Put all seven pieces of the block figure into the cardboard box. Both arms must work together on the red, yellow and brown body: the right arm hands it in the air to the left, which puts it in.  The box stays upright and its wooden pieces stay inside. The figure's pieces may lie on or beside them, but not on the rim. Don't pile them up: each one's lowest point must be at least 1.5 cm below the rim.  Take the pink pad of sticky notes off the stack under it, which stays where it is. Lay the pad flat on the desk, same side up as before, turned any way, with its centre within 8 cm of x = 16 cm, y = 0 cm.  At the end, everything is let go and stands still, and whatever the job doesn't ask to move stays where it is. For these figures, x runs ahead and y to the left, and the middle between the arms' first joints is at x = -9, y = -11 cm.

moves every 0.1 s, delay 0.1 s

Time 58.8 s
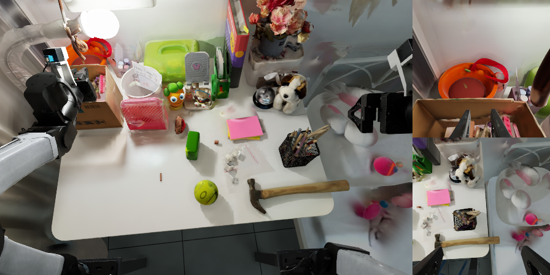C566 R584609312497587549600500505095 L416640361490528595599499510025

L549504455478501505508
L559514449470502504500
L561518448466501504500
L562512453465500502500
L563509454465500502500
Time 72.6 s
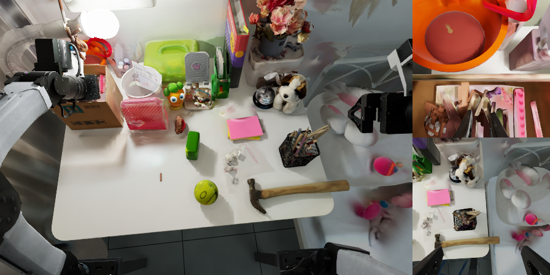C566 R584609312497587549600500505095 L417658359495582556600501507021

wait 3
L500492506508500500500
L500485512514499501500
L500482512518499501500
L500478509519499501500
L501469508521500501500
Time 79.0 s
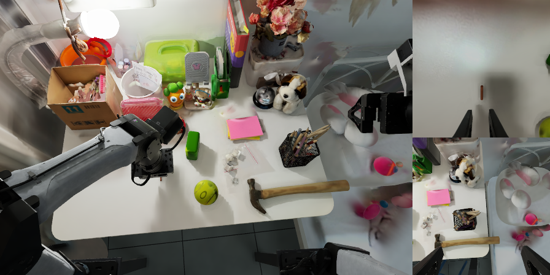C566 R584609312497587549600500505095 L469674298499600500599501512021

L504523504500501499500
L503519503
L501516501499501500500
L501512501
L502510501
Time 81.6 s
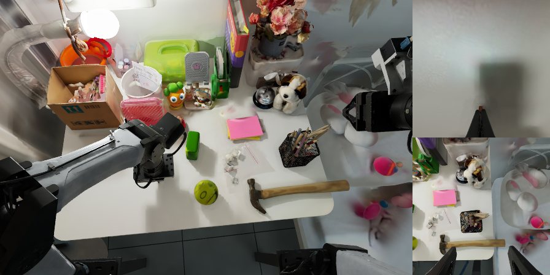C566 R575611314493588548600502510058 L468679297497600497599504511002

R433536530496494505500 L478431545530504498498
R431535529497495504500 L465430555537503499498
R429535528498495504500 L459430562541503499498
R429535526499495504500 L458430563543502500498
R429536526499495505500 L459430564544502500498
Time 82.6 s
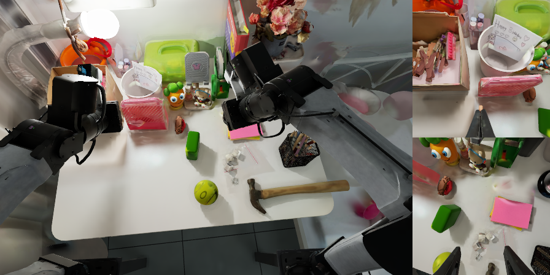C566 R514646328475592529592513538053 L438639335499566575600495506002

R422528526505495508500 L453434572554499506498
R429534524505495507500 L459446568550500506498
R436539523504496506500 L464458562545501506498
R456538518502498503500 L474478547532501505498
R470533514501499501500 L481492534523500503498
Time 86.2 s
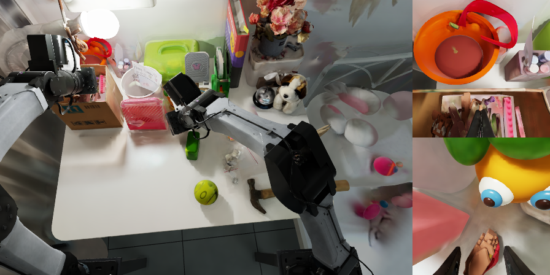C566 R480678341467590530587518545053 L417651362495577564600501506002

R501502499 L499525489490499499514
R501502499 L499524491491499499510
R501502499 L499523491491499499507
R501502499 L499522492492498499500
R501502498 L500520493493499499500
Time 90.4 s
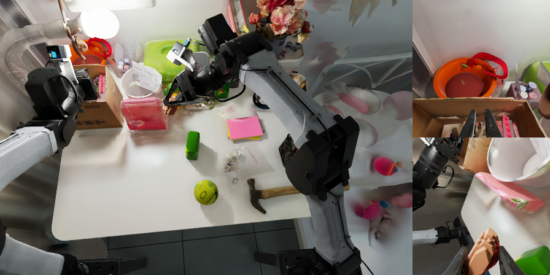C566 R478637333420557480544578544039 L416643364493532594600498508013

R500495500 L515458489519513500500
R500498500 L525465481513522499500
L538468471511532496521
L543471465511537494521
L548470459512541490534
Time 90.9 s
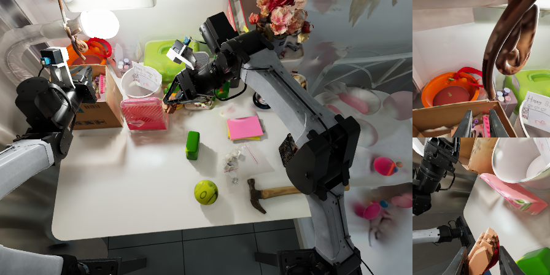C566 R478635333419555479542579545039 L423635359512519598599494489027

L553467456512543487523
L556465449510545484532
L558465442509546483520
L559477436506546484511
L559490433503546485500
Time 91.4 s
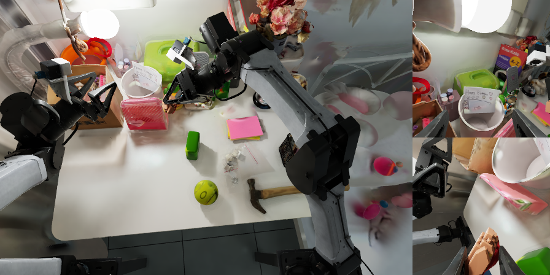C566 R478635333419555479542579545039 L441628344559504581579479443074

L557506442500543488500
L556519452497540490500
L548524470495530493500
L539521483495520496500
L523506490500511498500
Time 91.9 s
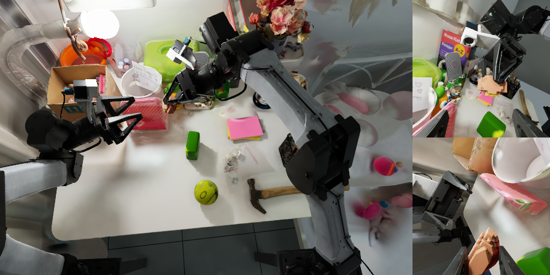C566 R478635333419555479542579545039 L461636329589496546541463417074

L510497495503505499500
L503492498504502499500
L501493500504501500500
L501495500503501500500
L501495500
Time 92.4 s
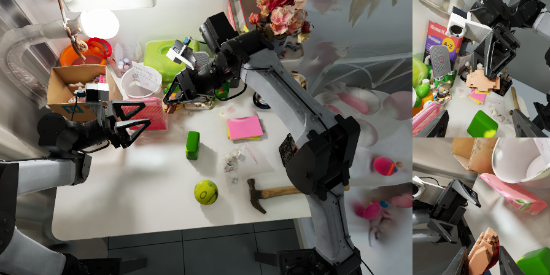C566 R478635333419555479542579545039 L465637327592495540535461415074

L501496500
L500498500
hold
hold
hold
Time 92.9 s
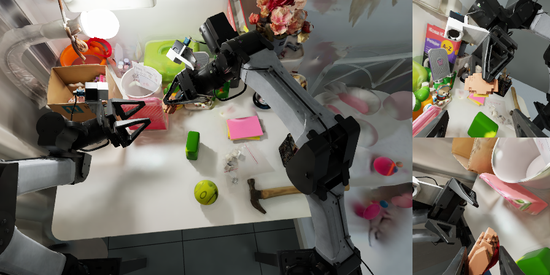C566 R478635333419555479542579545039 L465636327592494539534463414074

hold
L509501505499501499500
L518501509499502499500
L526502512499503499500
L529503513498502499500
L524503512
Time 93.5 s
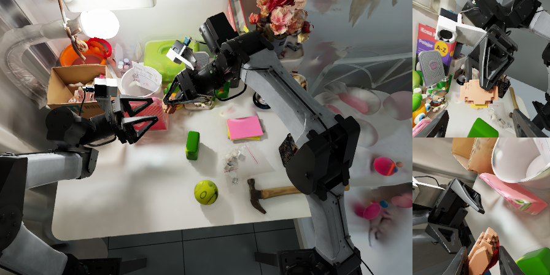C566 R478635333419555479542579545039 L471635329594493535530465411074

L520504512497498500500
L514504509497498500500
L511504508497499500500
L506505506497498500500
L503506505497498500500
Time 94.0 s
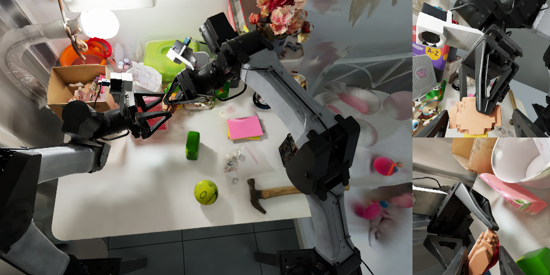C566 R478635333419555479542579545039 L479634331594492532527465410074

L501506504497498500500
L501506504497498501500
L501506503497498501500
L501505503497498500500
L501504503498498500471
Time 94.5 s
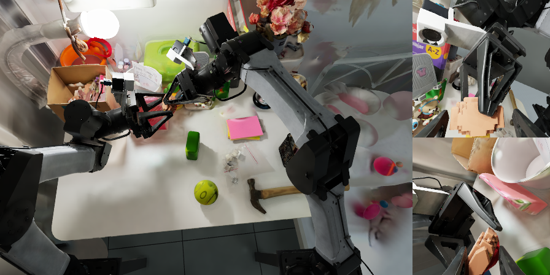C566 R478635333419555479542579545039 L479635332594492533528464411074

L501503502499499500471
L500503501499499500484
L501502499499500500492
L501502499499500500492
L500502499499500500492
L501502499
L501502499
L500502499
L500502499
L500502499
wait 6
R500499501501500500514
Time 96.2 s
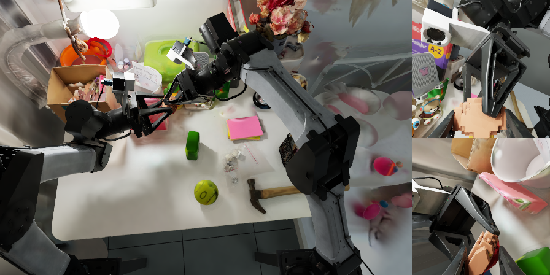C566 R478635333419555479543579544039 L479635332594492534530463412055

R499499501501500500512
R499499501501500500510
L499497501
L499495501
L499495501
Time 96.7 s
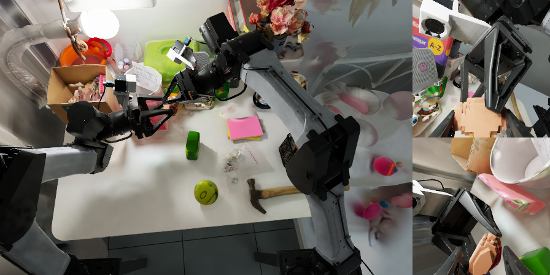C566 R478636333419556480543578545051 L480637332594493534529461413055

L499495501
L499495501
R506496498499499500500 L499495501
R513493497498499499500 L500495501
R519491496498498499500 L494496510502493503490
R524491498498498498500 L487497520502486507490
R531493500501496497500 L474488531505475511490
R536496501505494496500 L463477538509467514490
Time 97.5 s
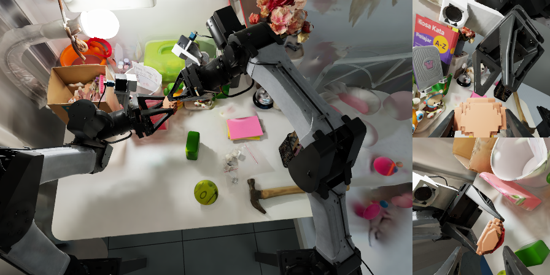C566 R483631334420557480543577547051 L478638334592497540536461415055

R542517501513487489522 L450471542511463515490
R545539501519482483522 L441472542512462516490
R548555499523475477533 L433488540508466517490
R551562498524471473522 L427501537505469518490
R553561498524469471511 L424512532501472517490
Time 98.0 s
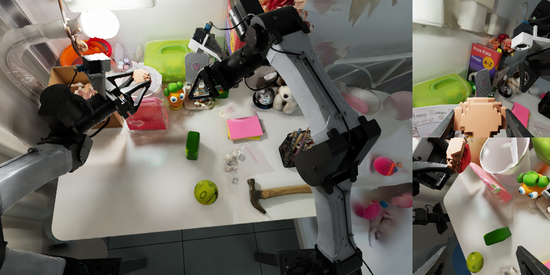C566 R497632336430570485542556571088 L459628348568504573572480434055

R554559500524467470500 L425517527499475516490
R555550502523466471500 L429516522498476514490
R554539505524465472500 L433514520497476513490
R553531508523464472500 L440510519496473510490
R552529509522464472500 L445507517496471508490
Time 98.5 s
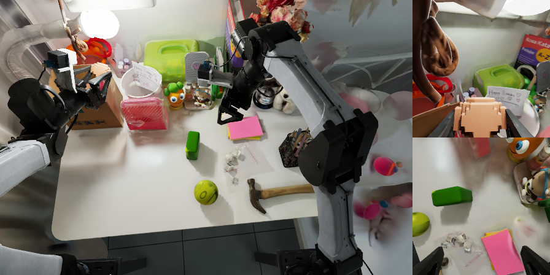C566 R517655338468594489518518597093 L429634357536517592593492465055

R547529510518466473500 L457500514497472506490
R544531509515468474500 L464494511499472505490
R533530503508477480500 L474486508502474503490
R524529495503484485500 L481479505505476502490
R515517494501491491500 L492480503506482500490
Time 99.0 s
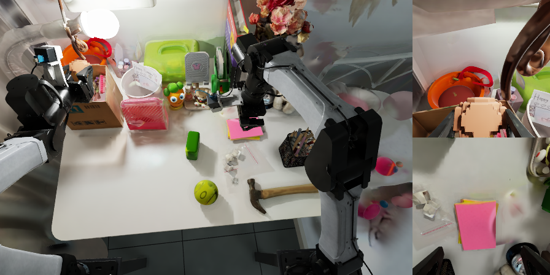C566 R530666340494600499489501599093 L418636360507521597600497493055

R510508495500495495500 L497481501506486500490
R506499497500497498500 L497481500506490500490
R505498495 L497481500506493500490
R504498493 L496481500506495500490
R504498492 L496481500506497500490
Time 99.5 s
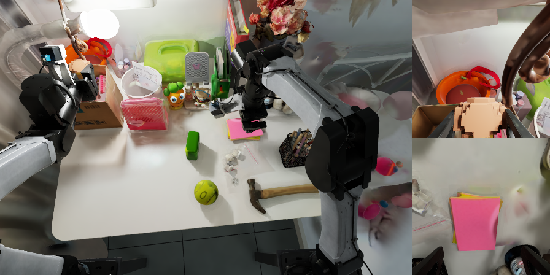C566 R532669341498600500483499599093 L417636361494522597600498507055

R504499492 L499481500506498500490
R504501493498500498500 L500481500506499499490
R503503494497500498500 L500482500506499499490
R502503495 L500485501505500500490
R501502497 L500491501503500500490
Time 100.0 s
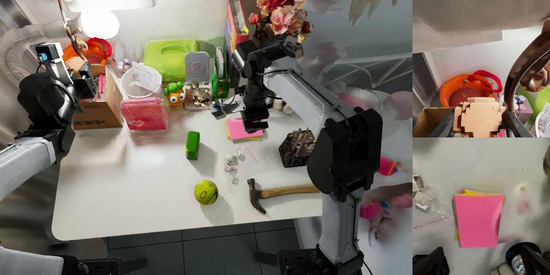C566 R533668339500600500483500599093 L417633361492518598600498508055

R501502499 L501497501
hold
R500502501
R499502501
R499502501
R499502501
R500502502
R499501502
R499502501
R499502501
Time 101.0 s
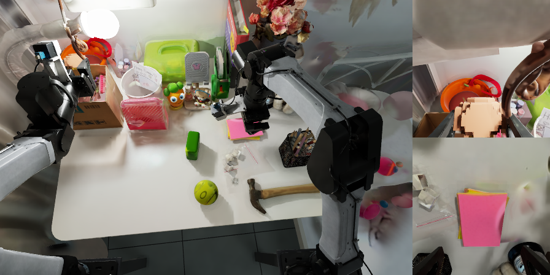C566 R533668339500600499483501599093 L417631361492516598600498508055

R500503500
R500503500
R497512503501500501500 L500516499491501501490
R495521506503500502500 L499532498483501501490
R496528504 L499543497476501501490
R496531500501500501500 L500551495471501501490
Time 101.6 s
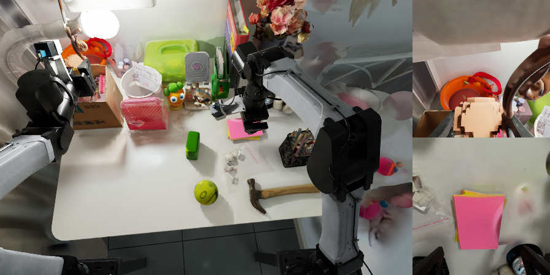C566 R533671339500600500483500599093 L417632361492521597600498509055

R496526500 L499555494469501500490
R496522501501500500500 L499558492468501500490
R497518498500500500500 L499561491467501499490
R498515496 L499560489466501499490
R498512496 L499551490470501498490
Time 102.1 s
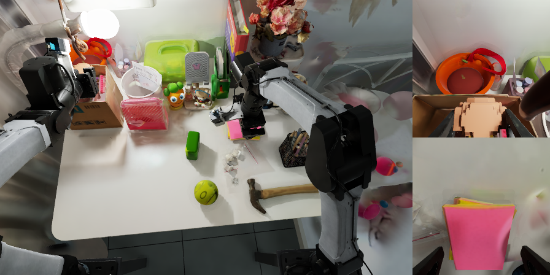C566 R533679339500600500483500599093 L417642362492547588600500509055

R498508497 L500543490473501498490
R498505498 L500535492480500498490
R498505497 L499528494485500499490
R498505497 L499526494489500499490
R498505496 L499523494491500499490
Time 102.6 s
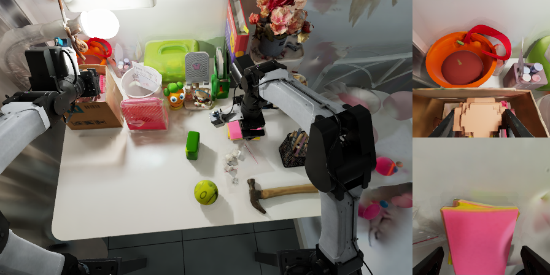C566 R533680339500600500483500598093 L417647362493563577600501508055

R498504497 L499521495492500499514
R499502498 L499520496493500499511
L499519496493500499507
L499521496493500499500
L500519496494501499500
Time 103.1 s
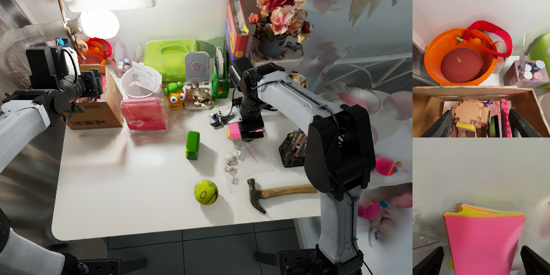C566 R532681338500600499483501598093 L417649361493565576600501508066

L500512497496500499500
L499505498
L498501499
L498501499
L498501499
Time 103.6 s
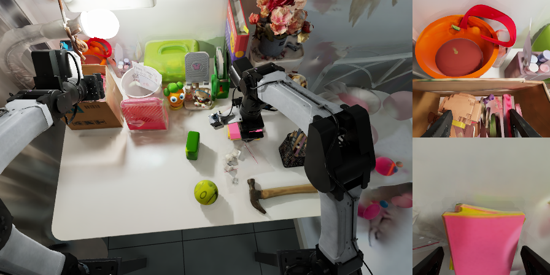C566 R532681338500600500483500599093 L418653361494568573600501508066

hold
hold
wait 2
R500499500499500500470
R500499500499500500470
R500499500499500500485
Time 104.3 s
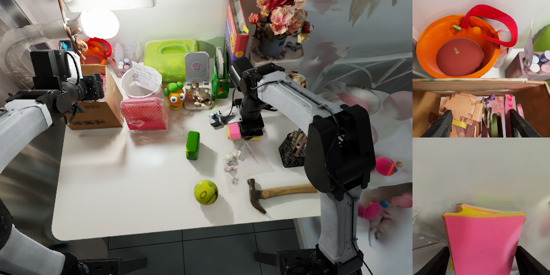C566 R532681338500600499483501599075 L417653361494568573600501508066

R500499501500500500494
R500499501500500500494
R500499501500500500494
R502488496498500499504 L500491504508500501500
R503476492496501498500 L500481509515501501500
R499465491497502499500 L500472509520501502500
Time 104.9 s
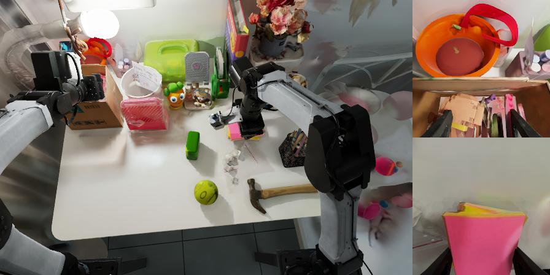C566 R533680337501600498483502598071 L417653361494567574600500508066

R494459490498503499500 L500463508523501502500
R476459478499505499500 L500459506524501502500
R459458468500505499500 L501457505524501502500
R443461457501505500500 L501451505526500502500
R437460452502505500500 L501446505528500502500
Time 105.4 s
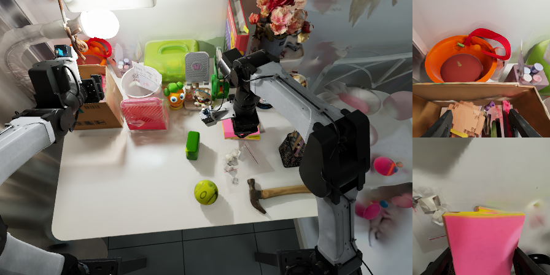C566 R524669332502600495486505599071 L417649361494551586600499508065

R437465451503506501500 L502441503531500502500
R438469452504507501500 L502435500534499501500
R440478450504507501500 L503437492527499501500
R440485448504506501500 L504440486520499501500
R440499451503504501500 L505437483515500501500
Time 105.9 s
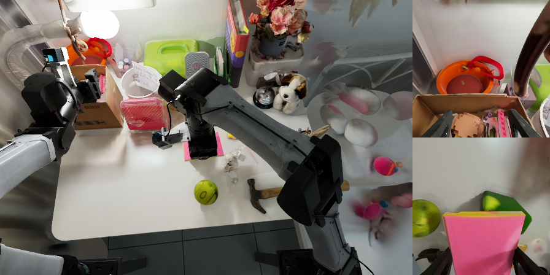C566 R496659311502600498485502599071 L417639360493529595600498508065

R439512455502503500500 L505439481513500501500
R443530472501502501500 L506458487508500501500
R448542485500500501500 L505479492503500501500
R467543496 L504495497
R479539504500501501500 L504498499
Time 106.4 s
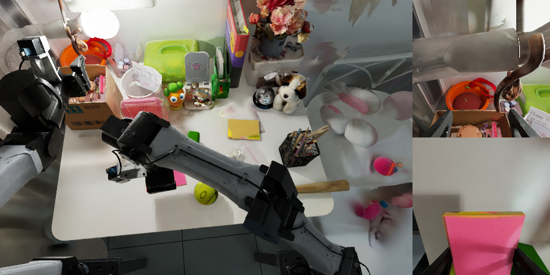C566 R473667294502600499482501598071 L418622355493517598600497508065

R489522504 L504495499
R492511503 L504493499
R494506502 L503493499
R495505502 L501492500
R496504501 L500492500
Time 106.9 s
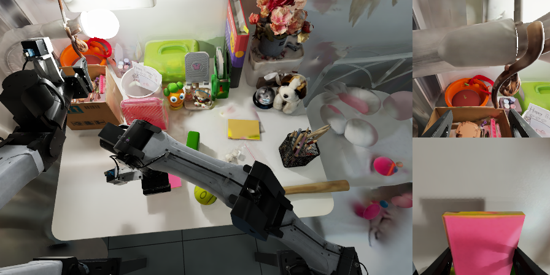C566 R470673294502600499482501598071 L418623355493518598600497508065

R496505501 L500492500
R497504501 L500493500
R498503500 L501494500
R499503500 L501495501
R500503499 L500497501
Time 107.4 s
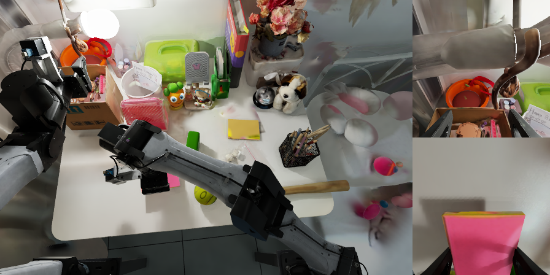C566 R469674295500600500483501598071 L418622355492518598600497508065

R501502500 L500497501
L500498501
hold
hold
hold
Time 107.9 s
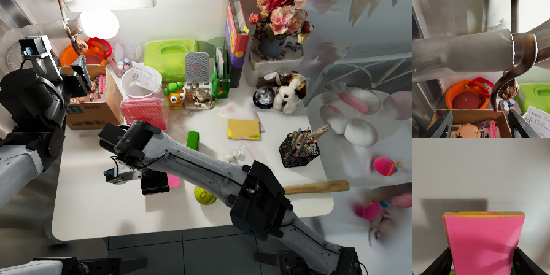C566 R469674295500600499483501598071 L419622355492517598600497508065

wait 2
R497507501501500501500
R495514502502499502500
R495518502
R496516502501500502500
R495509503
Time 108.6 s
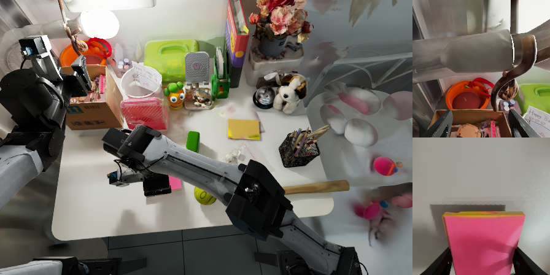C566 R470680294502600499483502598071 L419621355492517598600498508065

R495507503
R497505501501500501500
R499504501
R499502501
hold
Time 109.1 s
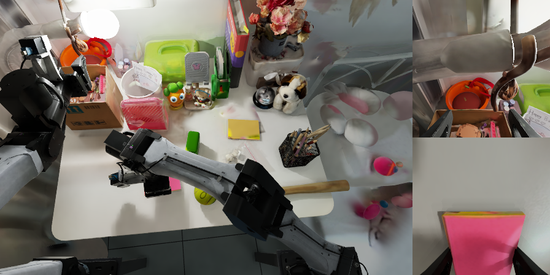C566 R469683295501600499483501598071 L419621355492517598600498508065

hold
hold
R500501500500500500516
R500500500500500500516
R500499501500500500510
hold
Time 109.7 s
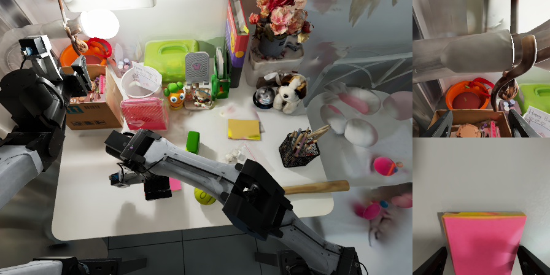C566 R469683295500600499483501598085 L419621355492517598600498508065

R505490498499500498500
R510482495498499495500
R511465495498499495500
R510451496498500496500
R503451500500500500500
R500459502501500501500
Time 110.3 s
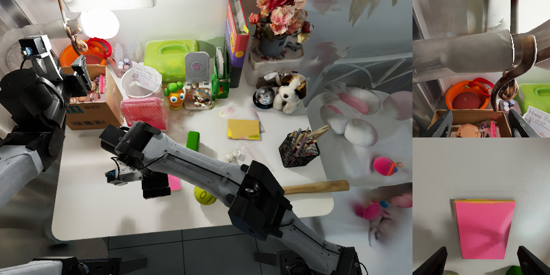C566 R469673295501600499483501598085 L419621355492517598600498508065

R503479499
R506493497499499497500
R509500496498499496500
R507500498499500497500
R505500498499500497500
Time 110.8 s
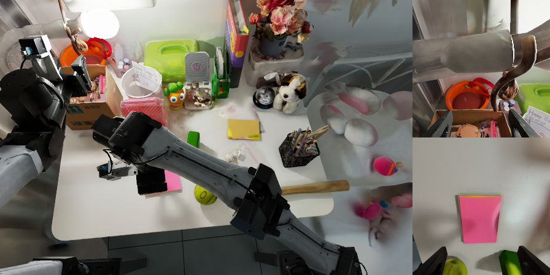C566 R468666295498600500483499598085 L419621355492517598600498508065

R505500498
R504499499
R501497500
R499495501
R498496502
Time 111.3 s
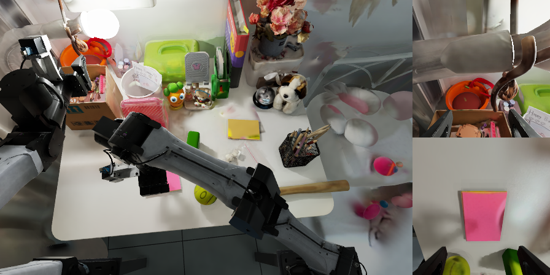C566 R470666294501600499483502598085 L419621355492517598600498508065

R499499502
hold
R500502500
hold
hold
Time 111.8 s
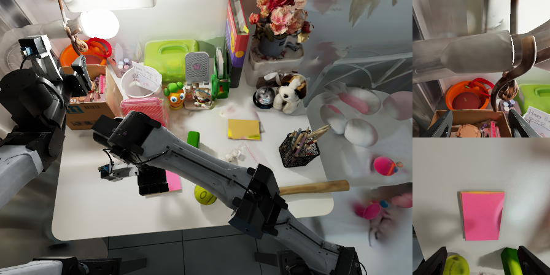C566 R469666295501600499483501598085 L419621355492517598600498508065

hold
hold
hold
hold
hold
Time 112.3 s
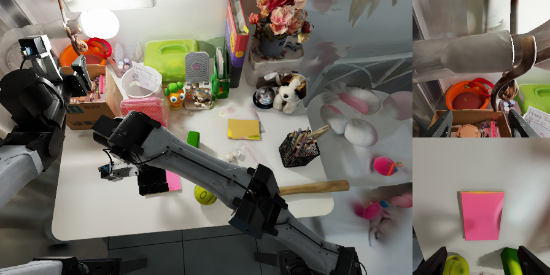C566 R469666295501600499483501598085 L419621355492517598600498508065

hold
hold
hold
hold
hold
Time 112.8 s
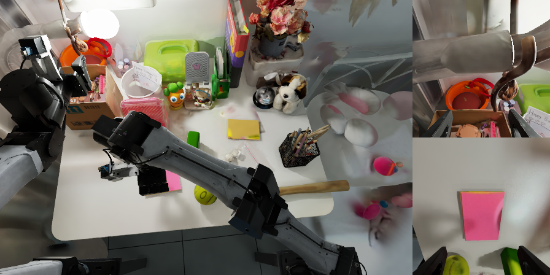C566 R469666295501600499483501598085 L419621355492517598600498508065

hold
hold
hold
hold
hold
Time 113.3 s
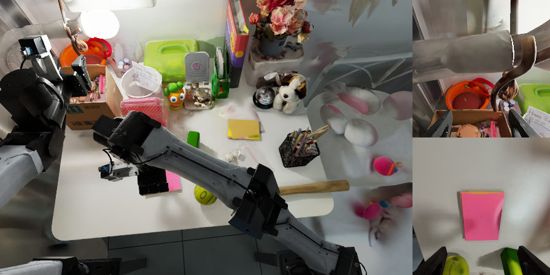C566 R469666295501600499483501598085 L419621355492517598600498508065

done
